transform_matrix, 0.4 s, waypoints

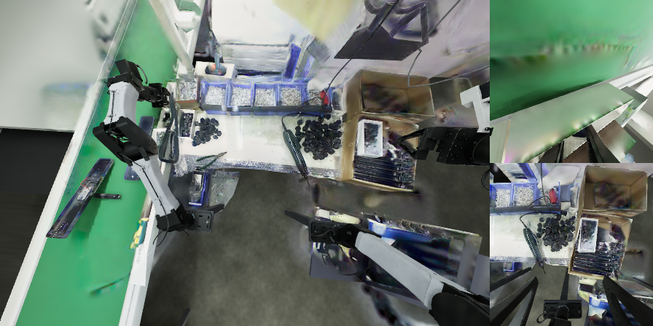R 280 -352 321, 49 1 -87, 1 -100 0, 95. L 578 499 40, 49 -17 -86, 87 3 49, 30. Camera 122 55 642, 23 5 -97, 8 -100 -3
right matrix: 0.874 0.013 0.486 0.280 0.012 -1.000 0.006 -0.352 0.486 0.001 -0.874 0.321; gripper: 0.095
left matrix: 0.054 0.871 0.488 0.578 0.985 0.033 -0.168 0.499 -0.163 0.489 -0.857 0.040; gripper: 0.030

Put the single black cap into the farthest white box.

right matrix: 0.874 0.014 0.486 0.281 0.012 -1.000 0.006 -0.352 0.486 0.001 -0.874 0.321
left matrix: 0.054 0.871 0.488 0.577 0.986 0.029 -0.162 0.499 -0.155 0.491 -0.857 0.042; gripper: 0.045
